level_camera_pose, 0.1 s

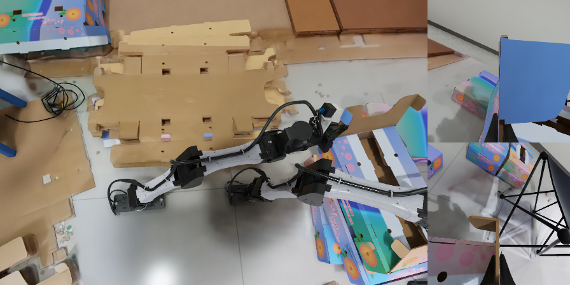R 673 627 6, 83 54 -10, 22 -50 -84, 3. L 419 663 312, 96 -7 29, 24 -39 -89, 3. Camera 1017, 3 93 36, 100 -3 0
R668657251583554490522450416003 L605666328596493529524461411003

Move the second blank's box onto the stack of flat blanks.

R668651252587549489521445419000 L604661327595488529523463410000
